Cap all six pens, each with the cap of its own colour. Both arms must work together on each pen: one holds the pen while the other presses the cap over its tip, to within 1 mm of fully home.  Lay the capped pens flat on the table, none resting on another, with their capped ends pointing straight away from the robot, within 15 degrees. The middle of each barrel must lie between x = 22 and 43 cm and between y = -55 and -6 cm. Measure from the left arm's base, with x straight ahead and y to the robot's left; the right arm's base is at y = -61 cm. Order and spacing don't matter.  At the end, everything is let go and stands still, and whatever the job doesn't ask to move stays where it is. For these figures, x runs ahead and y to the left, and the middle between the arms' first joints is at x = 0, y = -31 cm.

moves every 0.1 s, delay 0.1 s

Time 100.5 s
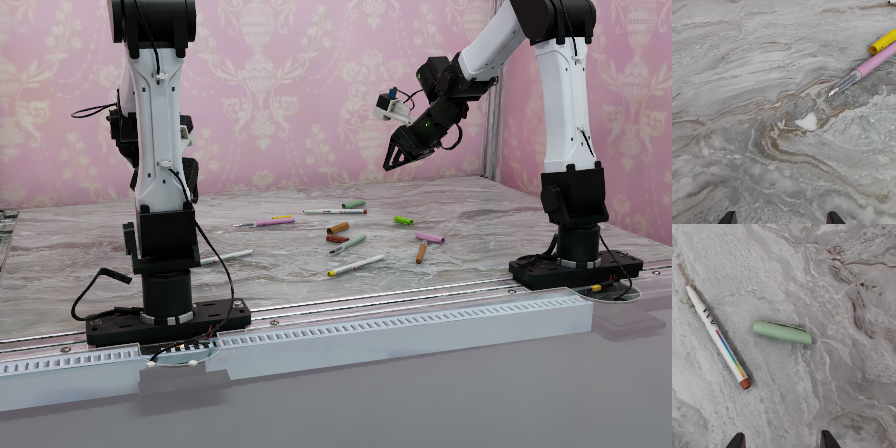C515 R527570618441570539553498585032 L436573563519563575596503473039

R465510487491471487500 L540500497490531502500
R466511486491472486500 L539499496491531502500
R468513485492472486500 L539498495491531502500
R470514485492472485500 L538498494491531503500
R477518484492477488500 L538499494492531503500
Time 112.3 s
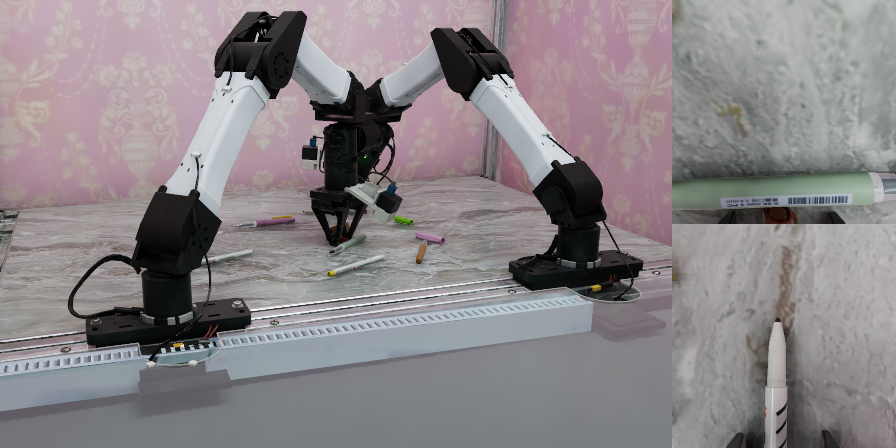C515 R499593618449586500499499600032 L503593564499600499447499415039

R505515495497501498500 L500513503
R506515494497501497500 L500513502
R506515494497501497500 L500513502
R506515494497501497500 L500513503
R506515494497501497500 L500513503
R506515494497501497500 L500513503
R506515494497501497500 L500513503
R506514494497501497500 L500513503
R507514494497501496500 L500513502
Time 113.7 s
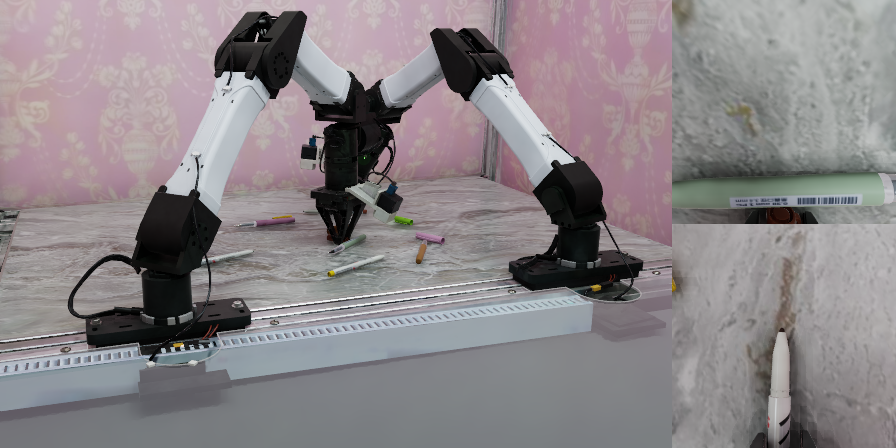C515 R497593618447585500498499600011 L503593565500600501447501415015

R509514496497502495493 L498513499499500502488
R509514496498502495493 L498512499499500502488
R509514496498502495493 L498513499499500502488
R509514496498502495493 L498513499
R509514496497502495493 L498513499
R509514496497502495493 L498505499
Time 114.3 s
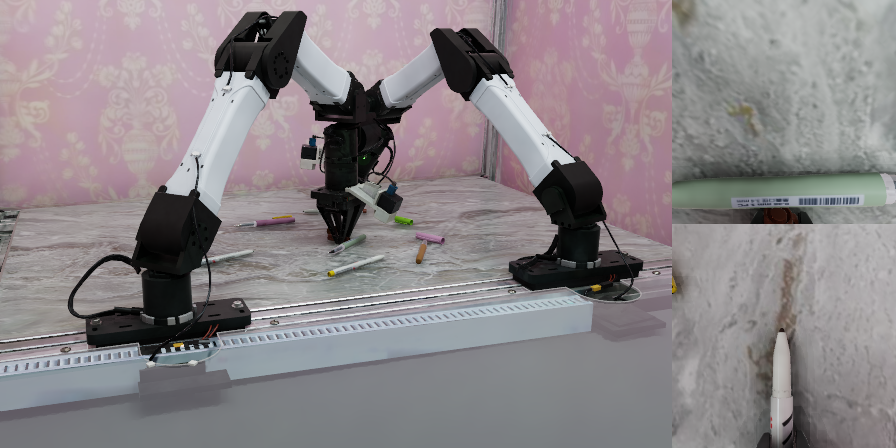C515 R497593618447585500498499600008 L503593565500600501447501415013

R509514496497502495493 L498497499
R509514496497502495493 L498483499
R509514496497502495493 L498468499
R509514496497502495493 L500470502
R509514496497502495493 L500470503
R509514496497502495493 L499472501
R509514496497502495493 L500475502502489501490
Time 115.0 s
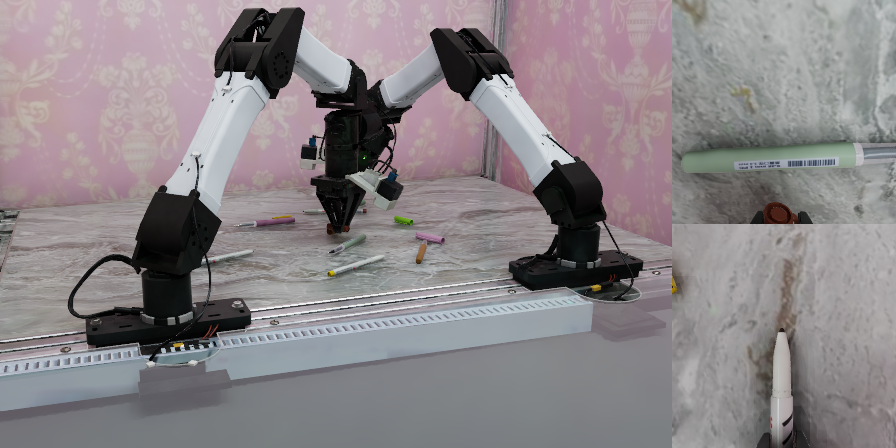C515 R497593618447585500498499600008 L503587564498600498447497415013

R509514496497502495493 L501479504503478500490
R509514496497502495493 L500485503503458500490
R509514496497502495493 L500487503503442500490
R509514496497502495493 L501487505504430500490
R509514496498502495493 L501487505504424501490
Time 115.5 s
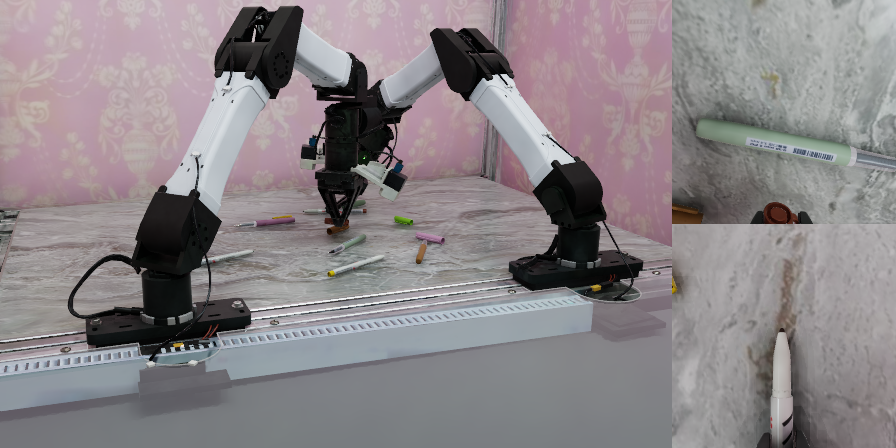C515 R497593618447585500498499600008 L503585564497600496482496402013

R509514496498502495493 L501487505504421501490
R509514496497502495493 L502487505504420501490
R510514496497502495493 L502487506505420500490
R510514496497502495493 L503487507505419500490
R509514496497502495493 L503487507505419500490
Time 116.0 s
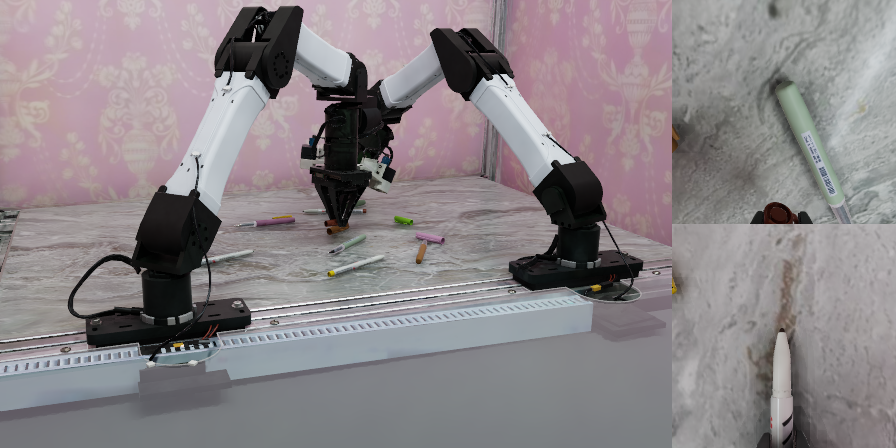C515 R497593618446584500498499600008 L502585563496600495567498426013

R510514496497502494493 L503487507505419500490
R510514496497502494493 L503487507505430500490
R510514496497502495493 L503487507505441500490
R510514496497502495493 L500485508505458498490
R510514496497502495493 L497484509505471496490
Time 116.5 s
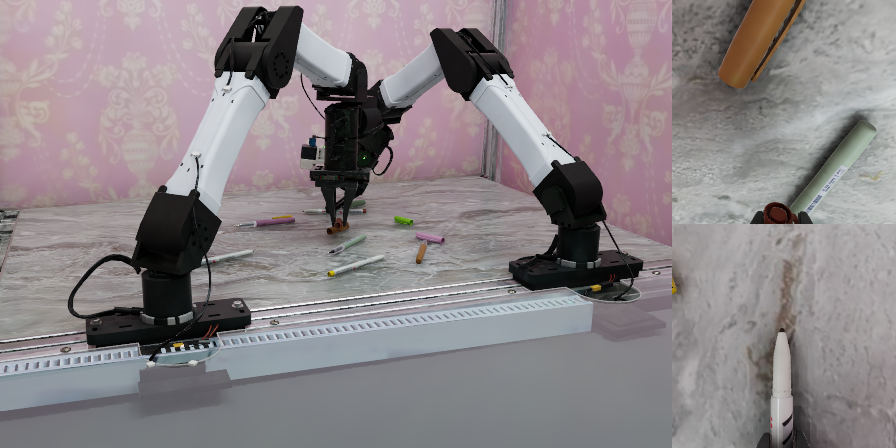C515 R497593618446584500498499600008 L502585563497600494600503499013

R512506496497502494493 L489480512506476491490
R514499496497502494493 L481477514507476487490
R519485496497502495493 L474476518509474484490
R523471496498502495493 L474476521510474483490
R522469495498501495493 L485481519510481487490
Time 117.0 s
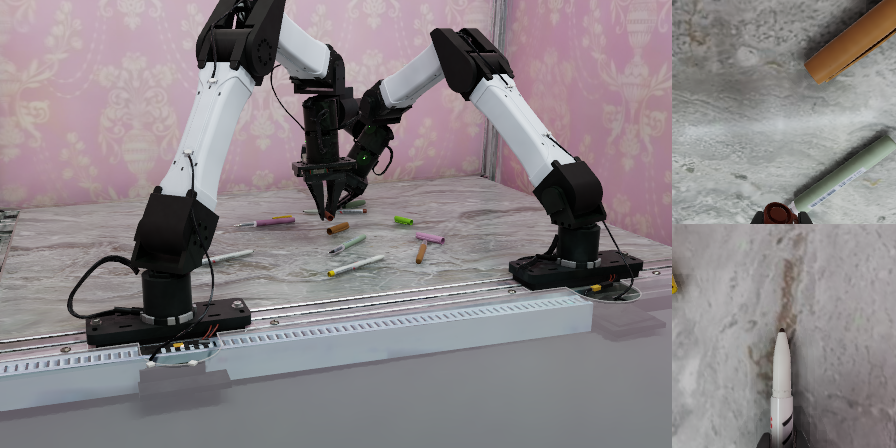C515 R498593617447585499498500600008 L495581563508600496595494529013

R519460493497502496493 L488483519511482487490
R513451492497503499493 L486485520511480486490
R505445483494505502493 L482485520512478485490
R497442475491507504493 L478482524514477485490
R493447475491507505493 L484482524514481488490
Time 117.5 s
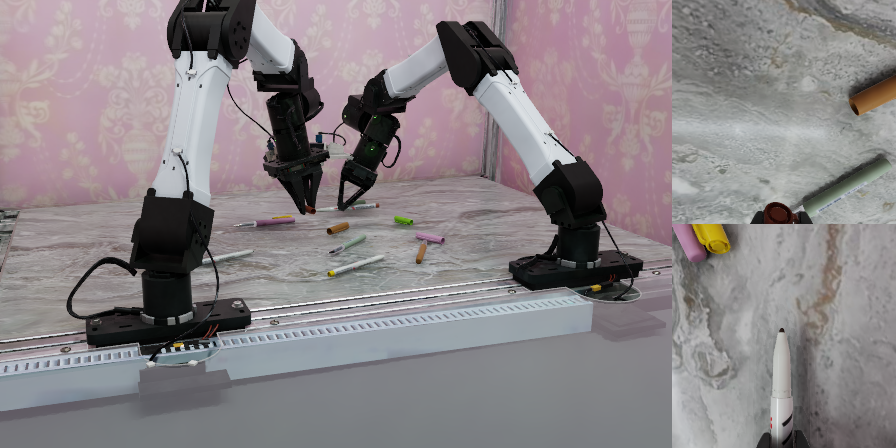C515 R504589611453588491501511599008 L487579564520598505584480551013

R490454466487507506493 L486483524514482488490
R489461458483508506493 L485484524515481488490
R492466463485507505493 L485486522514483489490
R491467461484508506493 L482484524515482490490
R490466460483509507493 L482483527517481489490
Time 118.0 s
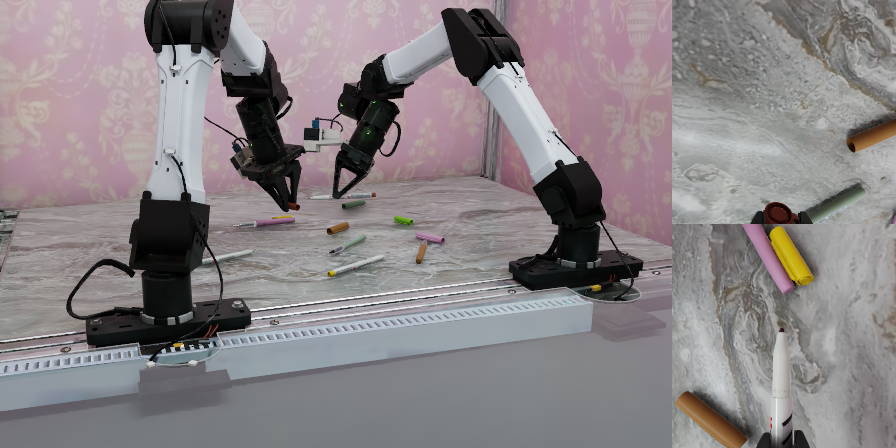C515 R501581600451585481509527596008 L479578567528594520568466565013

R491468466486508507493 L485484524516484491490
R488469465485508508493 L482484525517482491490
R485471464485509510493 L480483528519481491490
R488473470487508509493 L483483526517484492490
R485475467486509510493 L480482527519482492490
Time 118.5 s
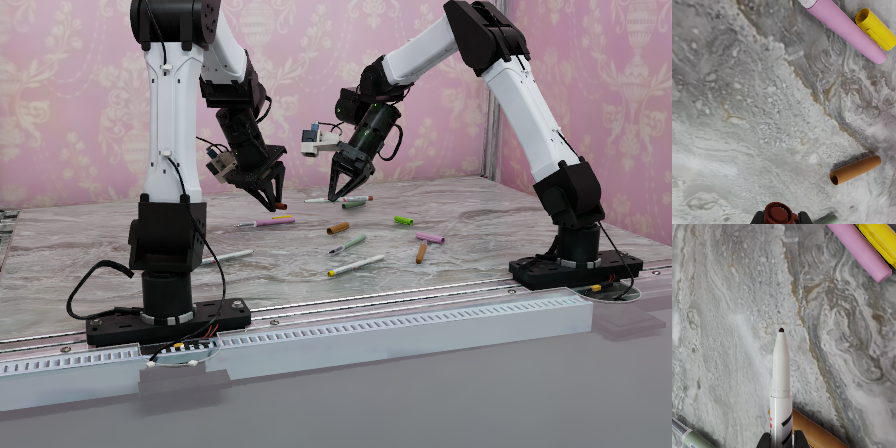C515 R499580585447579468518547587008 L473578569530589535550454574013

R483475469486509512493 L480481529521482492490
R485476472488508511493 L481482526519483494490
R485475479491506511493 L476482529521481494490
R485474488494505511493 L475480531523480495490
R488474493497504510493 L476481528521482496490
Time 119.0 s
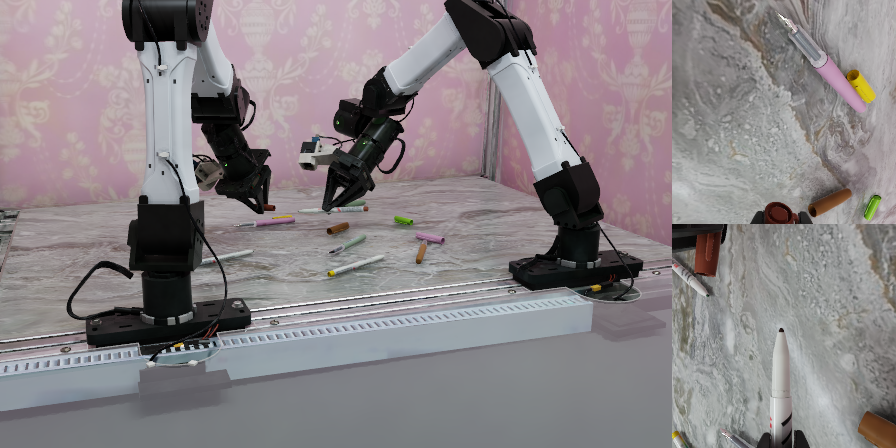C515 R496581573441571461524562575008 L467580571528582550532443576013

R491474497499503509493 L488478525519486497490
R492474500501502508493 L499474524518489498490
R493474501501501508493 L504475519516491499490
R494474501502500507493 L506477517514492500490
R495475500502499507493 L506479515512494500490
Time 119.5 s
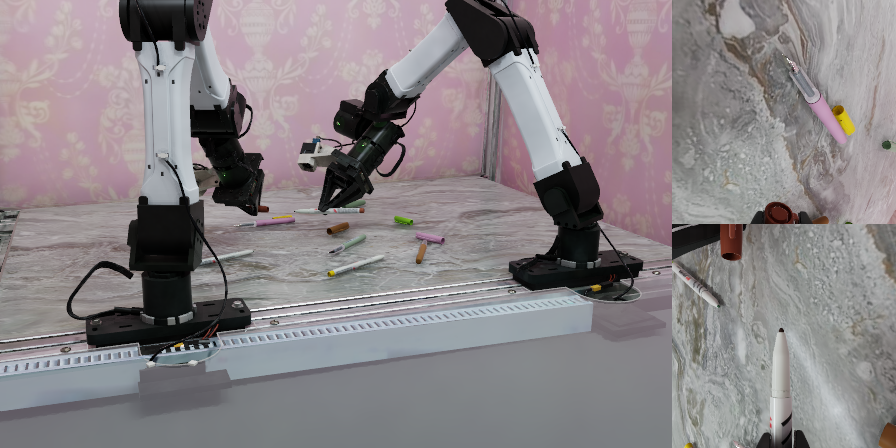C515 R495581571438568461525564572008 L465581573523576561520435574013

R496475500502499506493 L505479514511495500490
R495476500502499506493 L504480513511496500490
R495475500502499506493 L505480512510497500490
R495475500502499506493 L503480513510497500490
R496475500502499506493 L500480514510497500490
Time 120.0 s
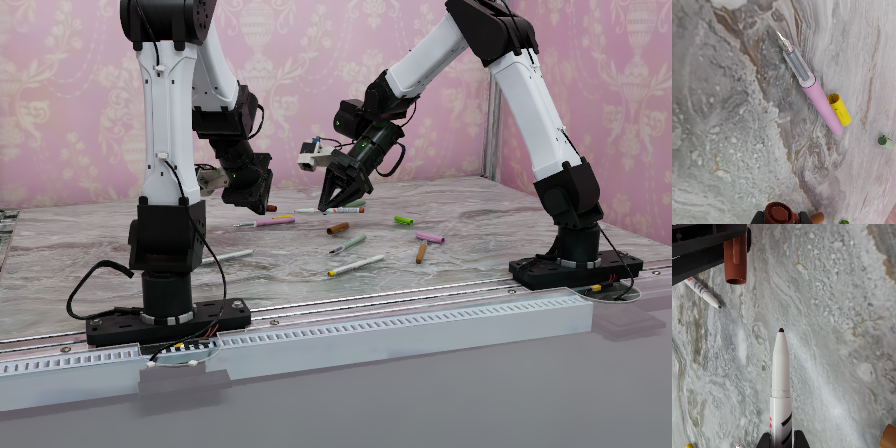C515 R495581571438568461525564572008 L468580573521575562519434573013

R496475500502499506493 L498480514510497500490
R496476500502499506493 L498480514510497500490
R496476500502499506493 L498480514510497500490
R495475500502499506493 L499480514510498500490
R496475500502499506493 L499480514510498500490
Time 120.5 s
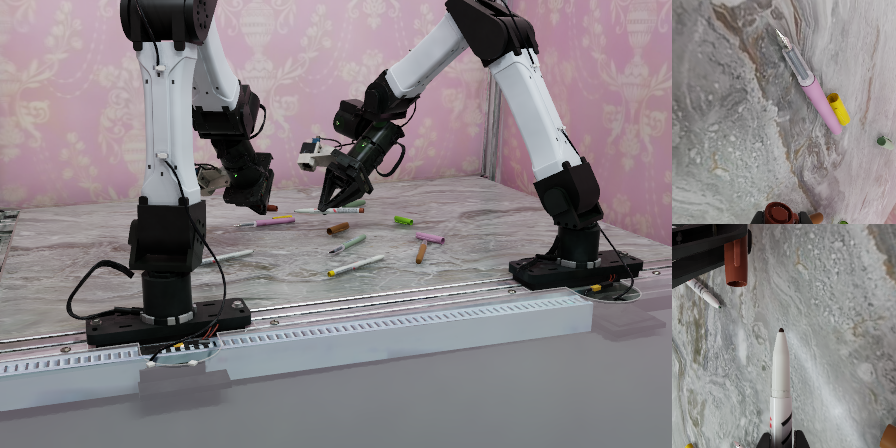C515 R495581571438568461525564572008 L468580573520575563518434573013

R496475500502499506493 L499481513510498500490
R496476500502499506493 L499480513510498500490
R496476500502499506493 L499481513510498500490
R496475500502499506493 L499480514510498500490
R496475500502499506493 L499481514509498500490
R496476500502499506493 L499481513509498500490
R496476500502499506493 L499481513509498500490
R495475500502499506493 L499480514509498500490
R496475500502499506493 L499481514509498500490
R496476500502499506493 L499481513509498500490
R496476500502499506493 L499481513509498500490
R496476500502499506493 L499481514509498500490
R496475500502499506493 L499481514509498500490
R496475500502499506493 L499481513509498500490
R496478500501500506493 L499481514509498500490
R496482500501500505493 L499481513509498500490
R497484500501500504493 L499481514509498500490
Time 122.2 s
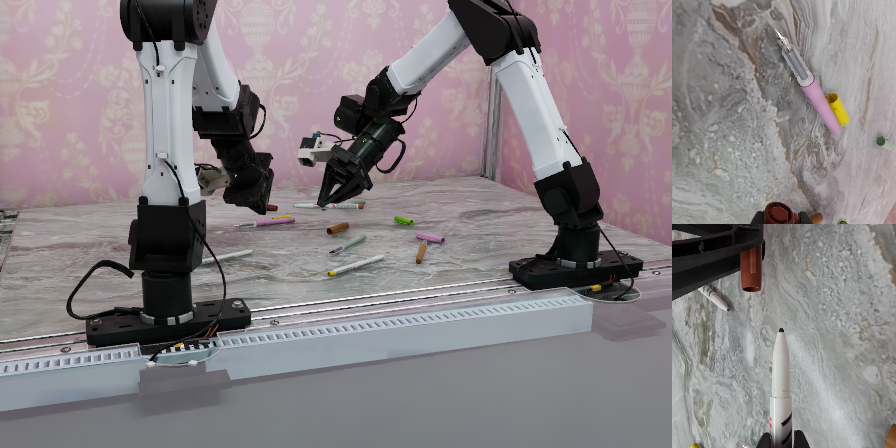C515 R494579571437567461524564573008 L468580573520575563518434573013

R497484500501500504493 L499481514509498500490
R497484500501499504493 L499481514509498500490
R497486499499500504493 L503482513509498499490
R496486497498500504493 L506483512508498498490
R496487496497500504493 L508485510508499498490
R496488496497500504493 L507486509507499498490
R496490496497500504493 L506488509506499498490
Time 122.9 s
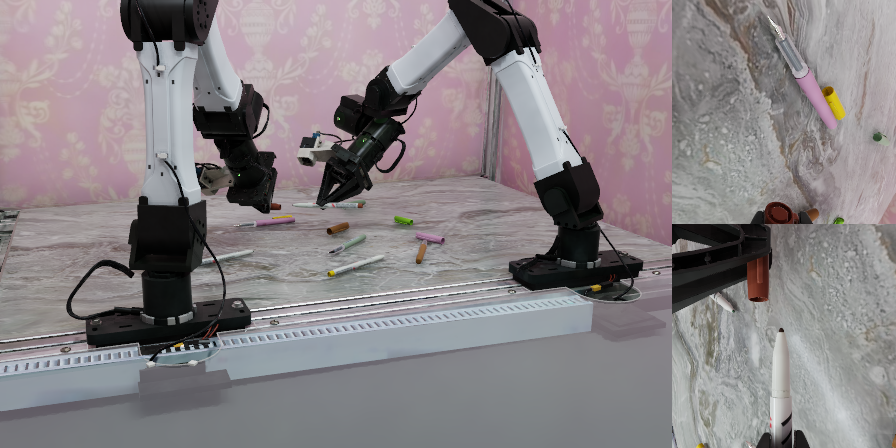C515 R494579571436566460524566571008 L470580573521574564518433572013

R496492496496500503493 L506490508505499498490
R497493495496499503493 L506490507505499498490
R497493496497499503493 L504490508505499499490
R498494497498499502493 L503490508505499499490
R498495498 L501490509506499499490
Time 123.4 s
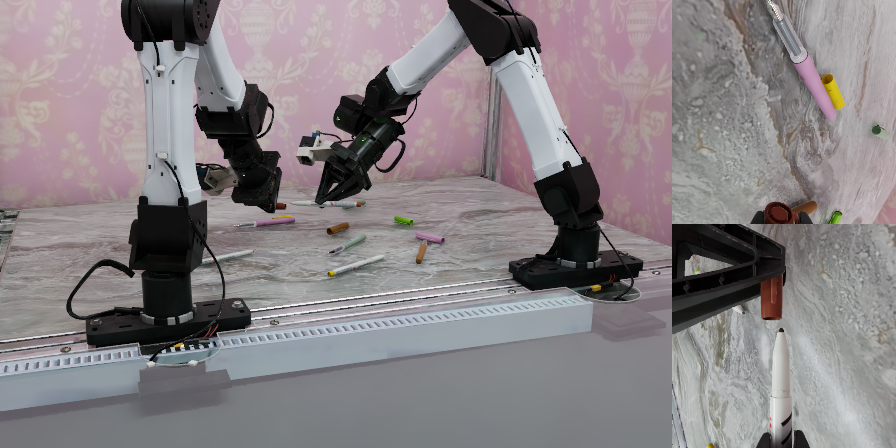C515 R493578570435564458522568569008 L472580573523574564517433572013

R498495498 L500490509506498500490
R498495498 L500490509506499500490
R498495498 L500490509505499500490
R498495498 L500490509505499499490
R498495498 L500490509505499500490
R499495499 L500491509505499500490
R499496500 L500491509505499500490
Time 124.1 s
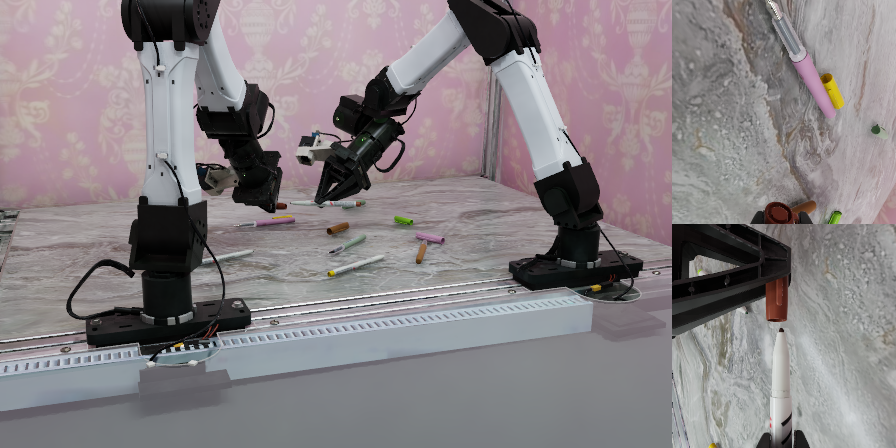C515 R493577569435563458522569569008 L472580573522574564517433572013

R499497500 L500490509505499499490
R499497501 L500491508505499499490
R499497501 L500491508505499499490
R499497501 L500491508505499500490
R499497501 L500491509505499500490
R499497501 L500490509505499500490
R499497502 L500490509505499500490
R499497502 L500490509505499500490
R499497502 L500490509505499499490
R499497502 L500491509505499500490
R499497502 L500491508505499499490
R499498502 L500491508505499499490
R499498502 L500491508505499500490
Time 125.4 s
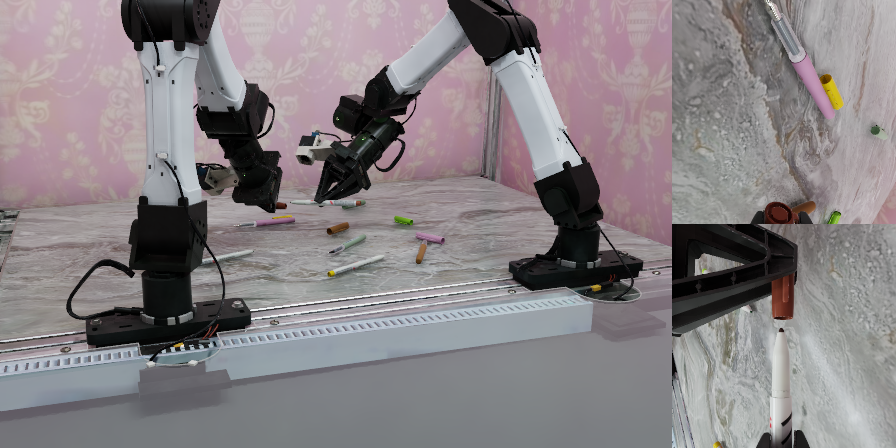C515 R493577569435562457521570568008 L472579573522574564517432572013

R499498501 L500491508505499500490
R499498502 L500491508505499500490
R499499501 L501491507505499499490
R499499501500501500493 L502491507505499499490
L502492507504499499490
R500500501 L502492507504499499490
L502492506504499498490
L502492506504499499490
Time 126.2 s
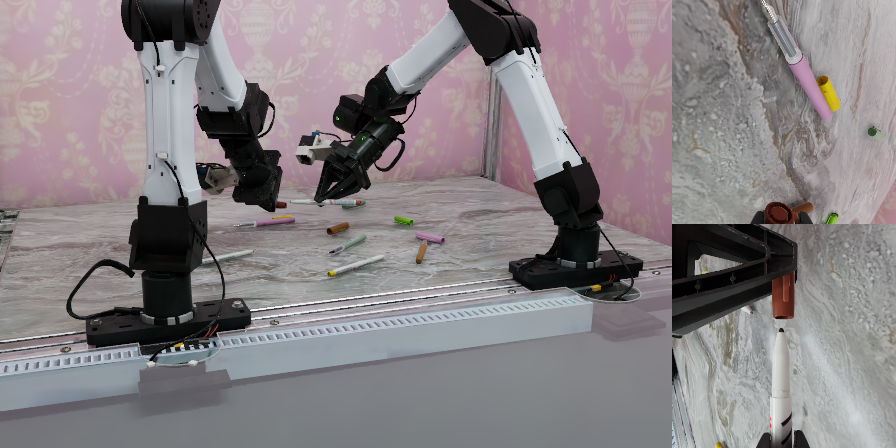C515 R493577569435562457522570568008 L472579573522573565516432572013

L502492506504500499490
L502492506504500499490
L502492506504500499490
L502492506504500499490
L502492506504500499490
L502492506504500499490
L502492506504500499490
L502493506504500499490
L502494505503500499490
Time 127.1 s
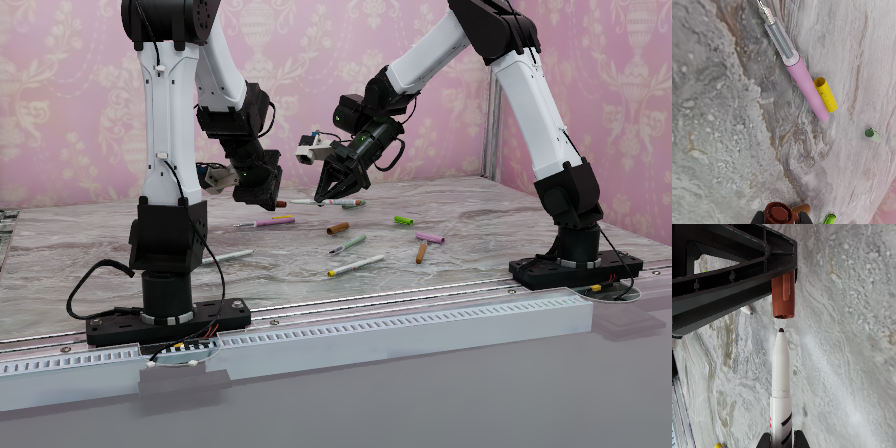C515 R493577569435562457522570568008 L472579574522572566515431571013

L502495503
L502497502
L501498501
L501498501
L500498501
L500498501
L500498501
L500498501
L500498501
L500498501
L500498501
L500498501
L500498501
L500498501
L501498501502502502490
L502498501502504504490
L505498500502504503490
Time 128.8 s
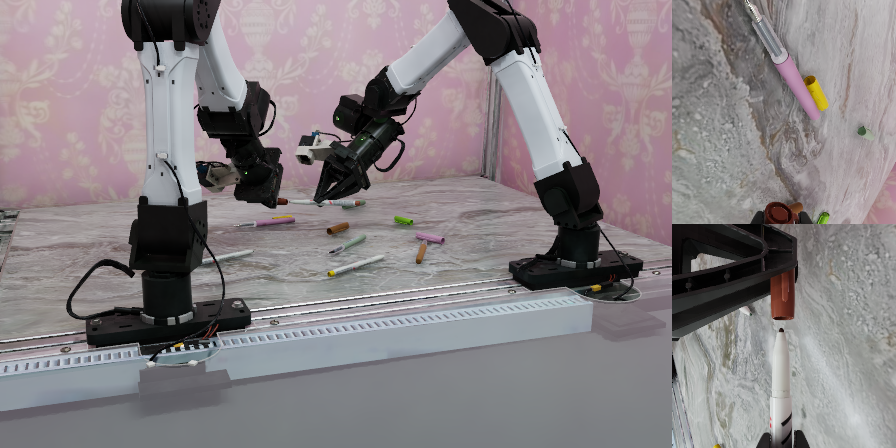C515 R493577569434562457522570568008 L473578574522571567515430570013

L508498499502503503490
L510498498
L511498497501500501490
L510499497
L511499497500498499490
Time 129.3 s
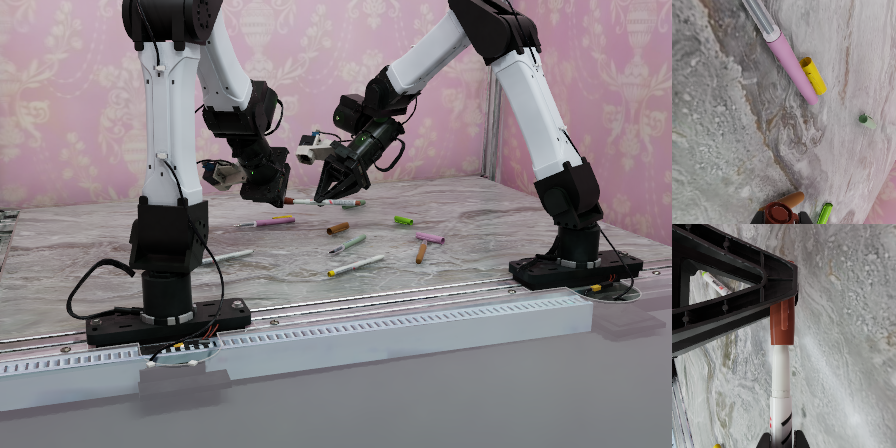C515 R493577569434562457522570568008 L476577574523571567518429568013

L512500496
L512500496500497500490
R496498502501500502493 L519499494500501498490
R492495504503499504493 L521499494499504497490
R485489509506499508493 L528498491499509494490
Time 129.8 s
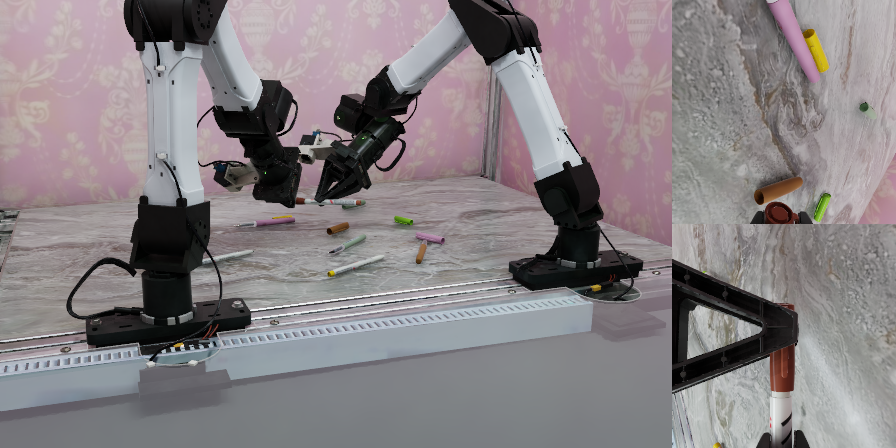C515 R493577569434562457522570568008 L481577572523571567516429569013

R478484513509499512493 L538496488499513492490
R473479516512499515493 L546495485498516489490
R467474520514498518493 L554493481498520487490
R468475520514498518493 L553493481498520487490
R468475520514498518493 L551493482498520487490
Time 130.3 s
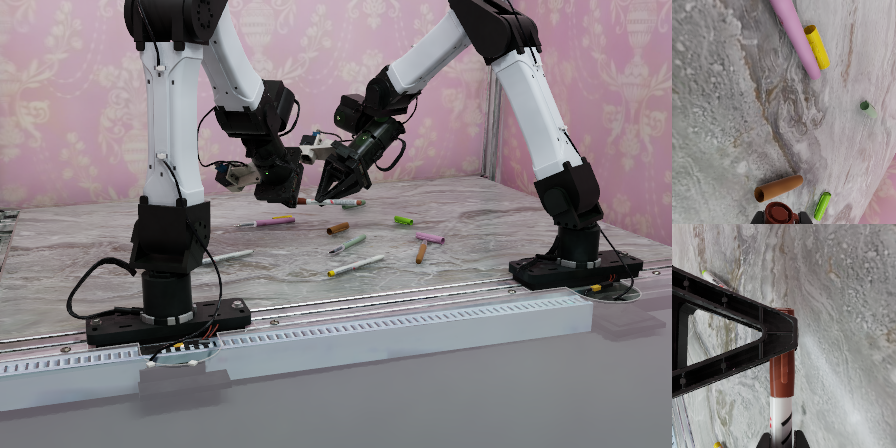C515 R493577569435562457522570568008 L482577572523571567516430569013

R468475520514498518493 L551493482498519487490
R468475520514498518493 L551494482498520487490
R468475520514498518493 L551493482498520487490
R468475520514498518493 L551493482498520487490
R476482514510499513493 L536496488499514491490
R483488510507499509493 L525497492499509494490
R487491508505500507493 L519498495500507496490
R491495505503500504493 L512499497500504498490
R495497502501500502493 L506499498500502500490
R498499501500500501493 L501500500500500501490
R500501499499500499493 L497500501501498502490
R502502498498500498493 L495500501501497502490
R502502498 L495501501501498502490
R503503497498500497493 L492501502501497503490
R505504496497501496493 L489501503501495504490
R506505495496501495493 L486501503501494505490
R508506494496501495493 L483501504501493505490
R508507493496501495493 L482501504501493506490
R508506494496501495493 L484501504501493506490
R507506494496501495493 L484501504501494506490
R507506494496500495493 L484501504502494505490
R507506494496501495493 L484501504501494505490
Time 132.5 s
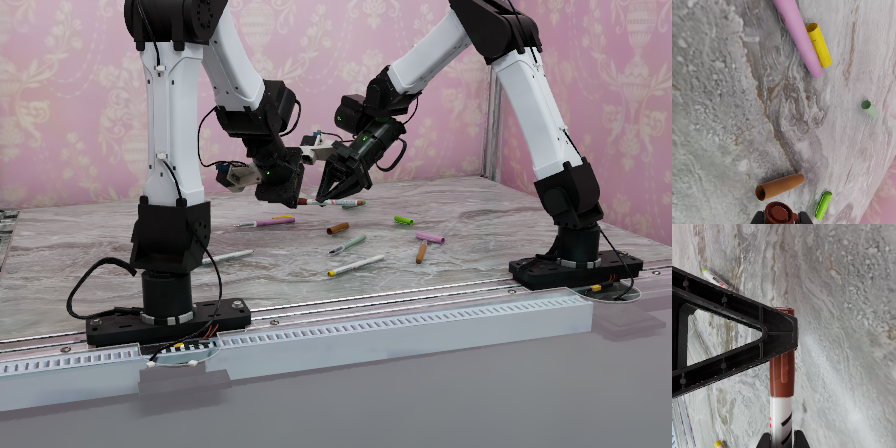C515 R494577569435562457522570568008 L482577572523571567516430569013

R507506494496501495493 L484501504501494505490
R507506494496501495493 L484501504501494505490
R507506494496500495493 L484501504501494505490
R507506494496501495493 L484501504501494505490
R507506494496501495493 L484501504501494505490
R507506494496501495493 L485501504501494505490
R507506494496501494493 L486501503501494505490
R508506494495501494493 L487501503501495505490
R508506493495501494493 L487502503501495504490
R508506493495501494493 L487502503501495504490
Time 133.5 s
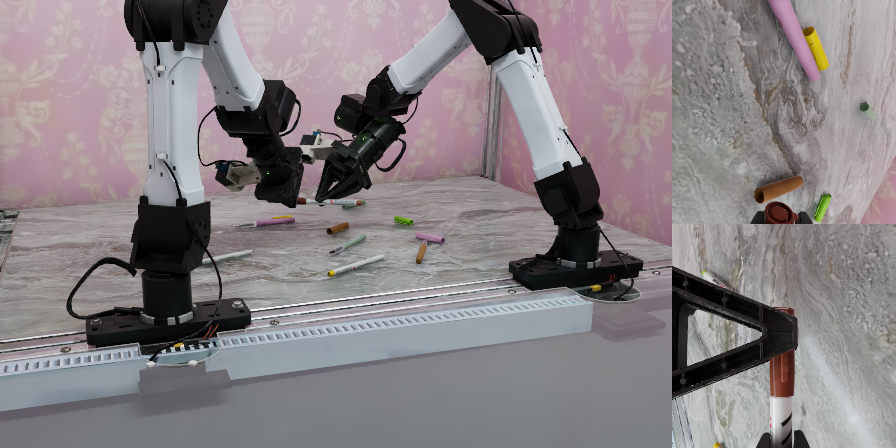C515 R493577569434562458521570569008 L482577572522571567516429569013

R509506493495501494493 L487501502501495504490
R509506493495501494493 L487501502501495504490
R509507493495501494493 L488502502500495504490
R509507493495501494493 L488502502500495504490
R509507493495501494493 L488502502500495504490
R509507493494501494493 L488502502500495504490
R509507493494501494493 L488502502500495504490
R509506493494501494493 L488502502500495503524
R509507492494500494493 L489502502500495503524
R509506492495500494493 L490502502500496503519
R503504498498500497493 L507502497499503498500
R500503501 L518503494498507495500
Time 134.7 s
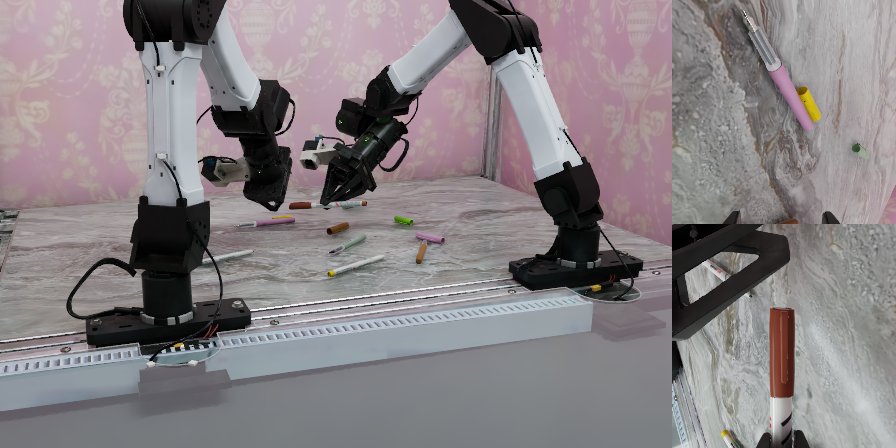C515 R496578567438563454526572564008 L473577574508570571514429569035

R498502503 L521503494497508494500
R498502504 L515497488497509494500
R497502504 L508490483497509493500
R497502505 L501484476496512494500
R497502505 L498484470495515494500
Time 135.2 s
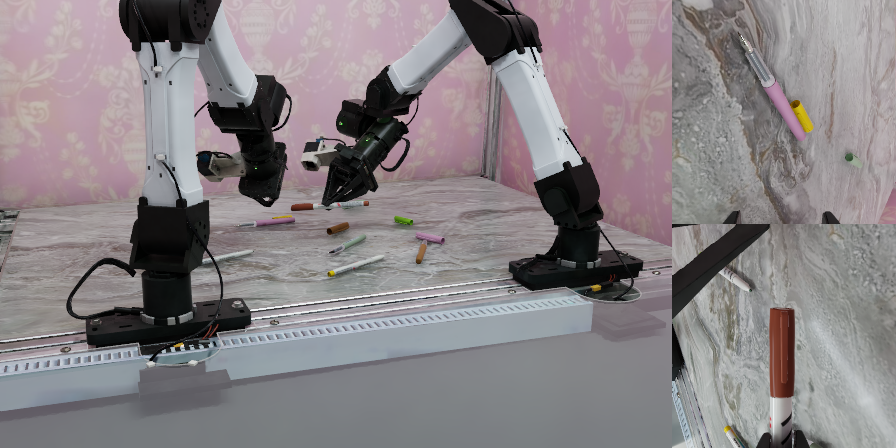C515 R497578566438564453527572563008 L470573574504569573513427568035

R498501507504503501493 L506496469490523497500
R500500509505505500493 L515507469486529499500
R505498515511510499493 L522513470484534500500
R506493523516515498493 L524510472485536500500
R508491528520519497493 L525501475488536500500
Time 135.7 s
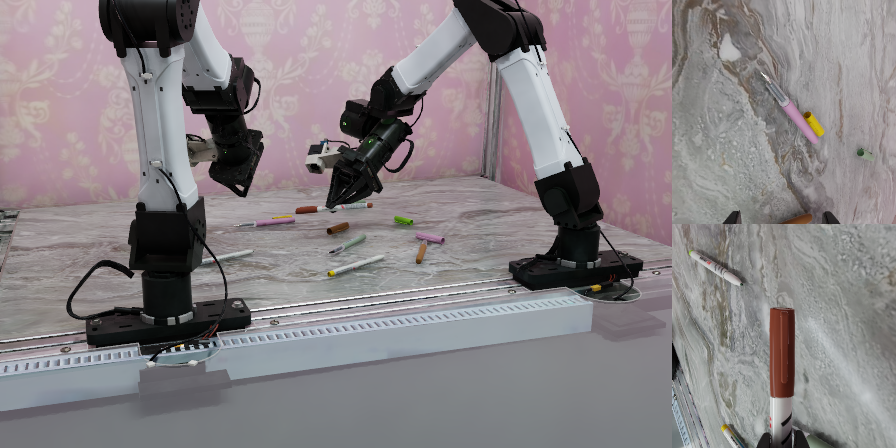C515 R499579565439566457532570563008 L461569567508575566525434571035

R506491533522521497493 L525498476490537499500
R506495536522523495493 L525498475491537500500
R507498538522523494493 L523499475491537500500
R507500539522524493493 L523499474491536500500
R507499537522523492493 L523498475492536500500
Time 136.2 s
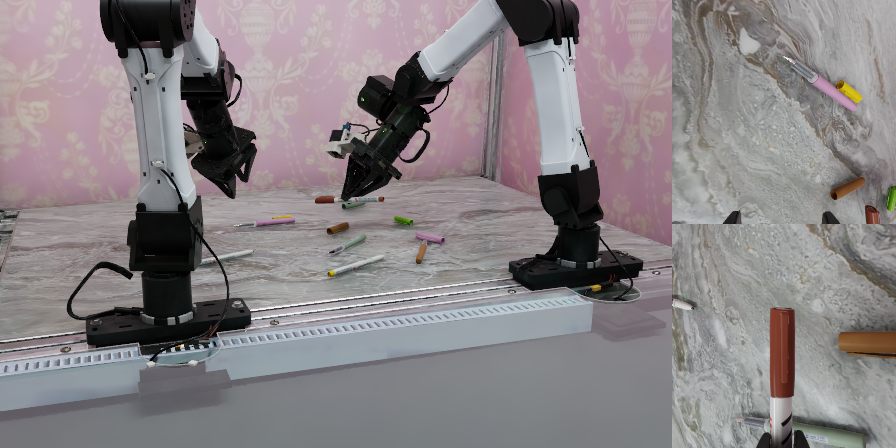C515 R506576572439578487553553566008 L458568562516583554552447566035

R507498537521523492493 L522500475493536500500
R508497538521523492493 L522501474493536500500
R510498538521524491493 L521502475494535500500
R511499538521524490493 L521502476495535500500
R511500537521523490493 L520502476496535499500
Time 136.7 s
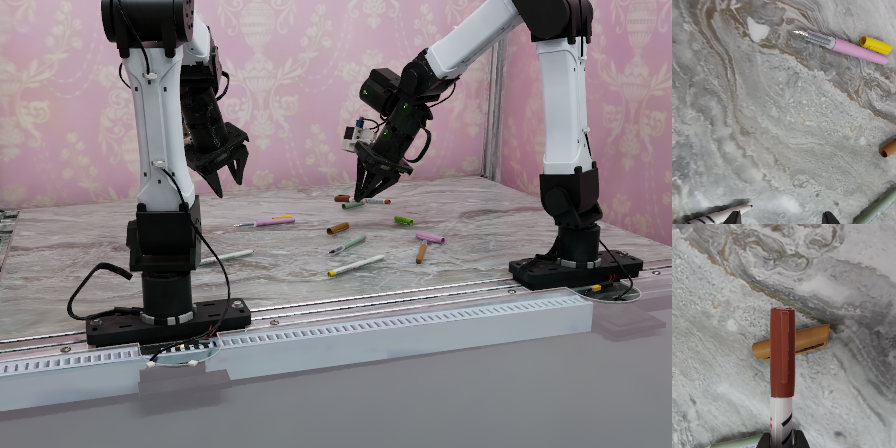C515 R513578579453587515575531559008 L455568556518589543577460550035

R511500538520523489493 L520501477497535499500
R511509540520523489493 L520501478498534499500
R511520543519524488493 L520500479499534498500
R506532542516520490493 L519499479500534498500
R502539541513516492493 L519498480501534498500
